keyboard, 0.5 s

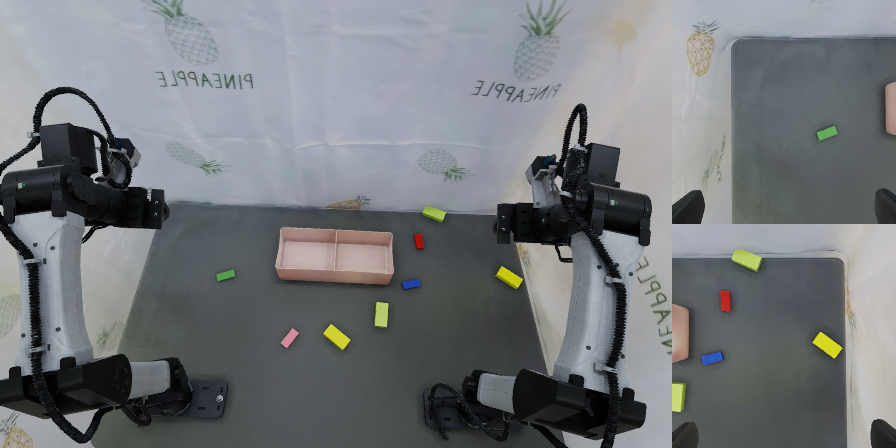R 355 626 379, 1 90 44, 100 0 -4, 94. L -354 619 405, 3 88 47, 100 -1 -4, 94. Camera 926, 1 85 52, 100 -2 0

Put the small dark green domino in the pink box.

L> d19 f52 w12 e15 x18
